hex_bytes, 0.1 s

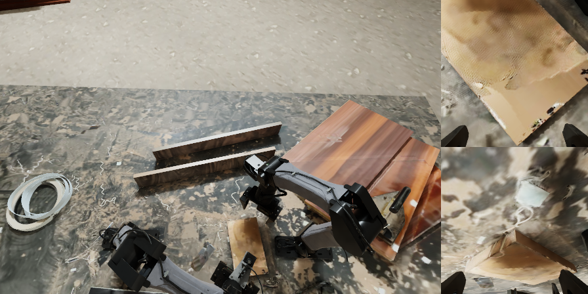R 130 836 211, -15 93 -33, 81 -7 -59, 91. L 55 860 18, 24 87 44, 84 4 -54, 92. Camera 897, 0 86 51, 100 0 0

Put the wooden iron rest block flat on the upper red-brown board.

80E80782380080D7F80357FD7FD7FA800800800000
